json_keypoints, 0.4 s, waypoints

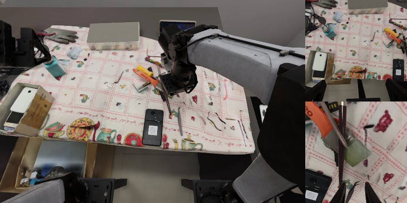R 329 -75 62, 6 1 -100, 37 -93 1, 32. L 273 273 307, 47 -1 -88, -1 -100 0, 95. Camera 56 -3 551, 43 2 -90, 2 -100 -1
{"right": {"points": [321.4, -76.2, 182.2, 319.0, -50.7, 62.2, 338.1, -98.5, 62.7]}, "left": {"points": [216.7, 274.0, 412.6, 272.7, 215.6, 307.1, 274.1, 330.2, 306.7]}}

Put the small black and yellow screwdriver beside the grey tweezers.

{"right": {"points": [429.0, -66.3, 188.4, 422.7, -41.5, 68.8, 459.7, -70.3, 70.1]}, "left": {"points": [216.6, 274.0, 412.7, 272.7, 215.5, 307.2, 274.1, 330.1, 306.7]}}
